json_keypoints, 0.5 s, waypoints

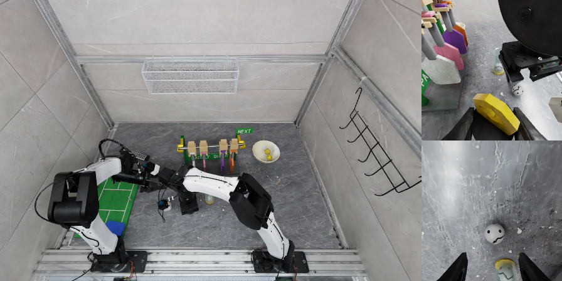R 201 50 62, 1 -1 -100, 96 27 0, 60. L 275 155 131, -2 -94 -35, -100 2 -1, 44. Camera -128 -44 890, 64 0 -77, 0 -100 0
{"right": {"points": [200.0, 51.2, 181.6, 162.1, 39.1, 61.4, 239.5, 60.7, 61.7]}, "left": {"points": [276.7, 267.3, 173.2, 242.7, 155.6, 130.8, 306.9, 154.4, 131.3]}}

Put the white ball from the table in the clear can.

{"right": {"points": [200.5, 54.3, 163.2, 162.1, 42.9, 43.0, 240.7, 64.5, 43.5]}, "left": {"points": [276.8, 267.3, 173.4, 264.9, 155.1, 131.2, 284.9, 154.7, 131.3]}}
